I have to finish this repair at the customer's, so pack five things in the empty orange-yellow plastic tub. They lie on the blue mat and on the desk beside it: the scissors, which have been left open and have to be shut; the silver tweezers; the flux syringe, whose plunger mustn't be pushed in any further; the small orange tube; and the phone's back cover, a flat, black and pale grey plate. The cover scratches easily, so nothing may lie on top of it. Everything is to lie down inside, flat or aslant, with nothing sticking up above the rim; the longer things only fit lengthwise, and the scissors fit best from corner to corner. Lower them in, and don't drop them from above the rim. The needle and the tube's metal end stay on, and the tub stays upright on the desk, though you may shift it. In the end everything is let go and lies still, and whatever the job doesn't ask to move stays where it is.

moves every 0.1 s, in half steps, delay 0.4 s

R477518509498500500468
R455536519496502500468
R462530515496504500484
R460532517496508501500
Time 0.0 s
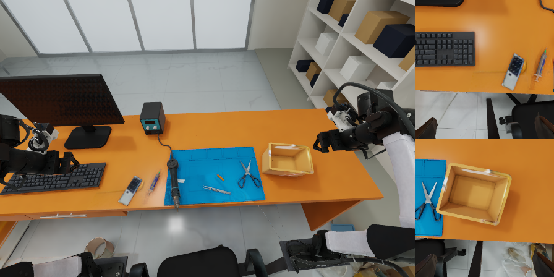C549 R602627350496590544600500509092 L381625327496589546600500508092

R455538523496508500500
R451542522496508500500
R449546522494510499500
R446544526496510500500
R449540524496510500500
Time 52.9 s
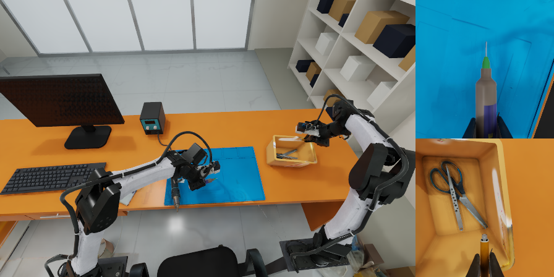C549 R611666390471588538522468592008 L491689345537592513535500406017

R498542484492500501493
R498538484492500501493
R498534484492502501493
R498528484492502501493
R498526484492502501493
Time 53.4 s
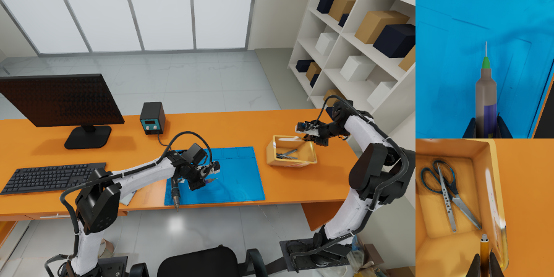C549 R612667391471587540522465591008 L491689345537592513535500406017

R498526484492500501493
R498526484492500501493
R499518488494500499493
R501512494
R502506496
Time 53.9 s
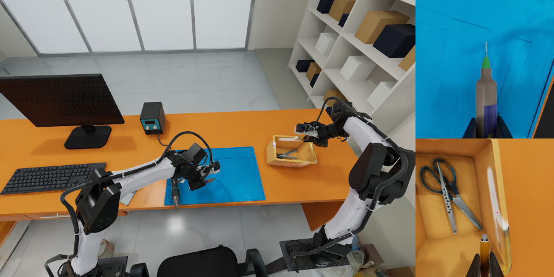C549 R611669391471587540522466591008 L491689345537592513535500406017

R502504498
R502504498
R502504498
hold
hold
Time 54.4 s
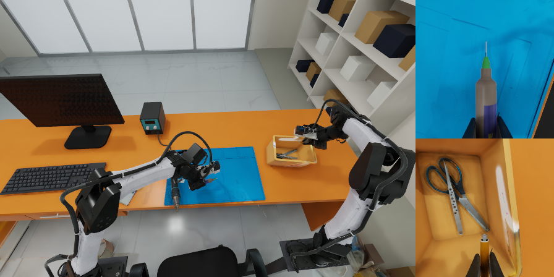C549 R611671389470588537522468592008 L491689345537592513535500406018

hold
hold
hold
R488482515 L500516500
R476464527502500500493 L500532500
R474480531 L495548495
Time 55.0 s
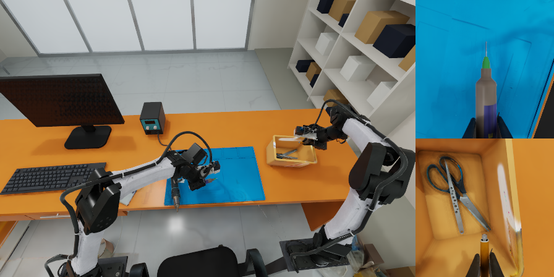C549 R611671389471588537522468592008 L491689345537592513535500406018

R474500533508500499493 L486560486495500505490
R475518523506502501493 L482562482493500509490
R477532507 L482556482493498509490
R476550499496502503493 L484540484493498507490
R473558503 L482530486495498507490
R470568500496500503493 L482524486495498505490
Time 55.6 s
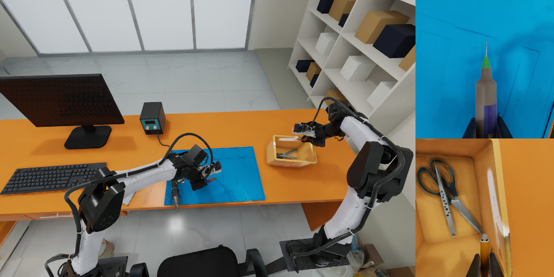C549 R610670393472587540522465591008 L494693347539590516535501406018

R468568500494500503493 L482524486495498505490
R472548497494502503493 L482524486495498507490
R476538499 L481520488495498505490
R478532501 L485514490495498505490
R478534501 L489508495
